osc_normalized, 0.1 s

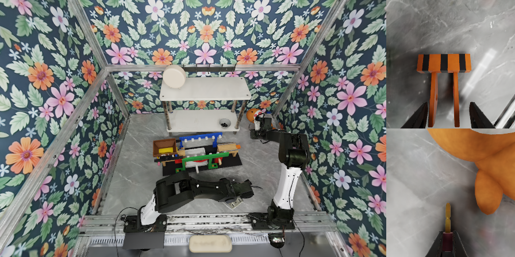R 539 -364 16, 61 -3 -79, -3 -100 2, 12. L 113 -134 29, 19 -31 -93, -86 -50 -1, 51. Camera -125 84 908, 63 -1 -78, -2 -100 0

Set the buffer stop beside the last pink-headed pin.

[0.000, 0.000, 0.000, 0.000, 0.000, 0.000, 1.00, 0.000, 0.000, 0.000, 0.000, 0.000, 0.000, -0.10]
